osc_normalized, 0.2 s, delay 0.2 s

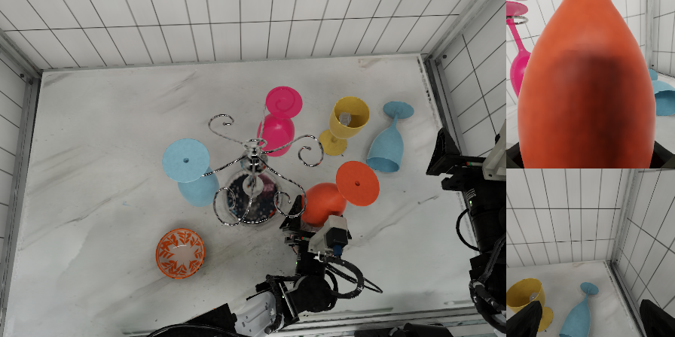R 357 -369 310, 97 -18 -19, -17 -98 5, 92. L 293 -132 147, 97 -24 3, -23 -95 -21, 80. Camera 162 26 802, 32 -5 -95, -8 -100 2

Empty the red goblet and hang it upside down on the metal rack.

[0.000, 0.000, 0.000, 0.000, 0.000, 0.000, -1.00, 0.000, -0.019, 0.016, 0.000, -0.015, -0.005, -0.60]
